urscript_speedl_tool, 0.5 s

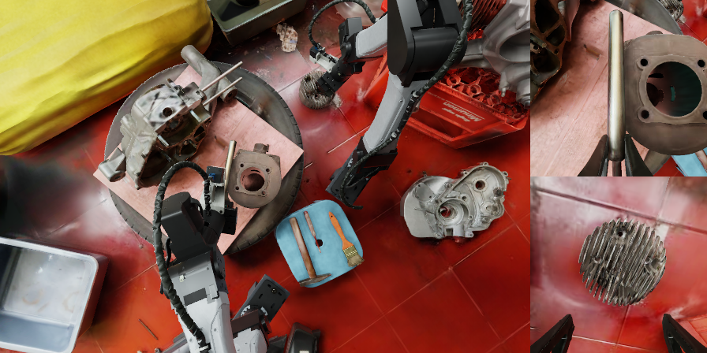R 214 837 421, -14 98 13, 69 1 73, 82. L -101 610 26, 9 82 56, 99 -1 -15, 16. Camera 971, 0 99 12, 100 0 0

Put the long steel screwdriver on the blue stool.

speedl(in_tool([0.000, 0.000, 0.000, 0.00, 0.00, 0.00]), a=5) # right
rq_move(28) # right
speedl(in_tool([-0.022, 0.147, -0.043, 0.02, 0.01, -0.03]), a=5) # left
rq_move(255) # left
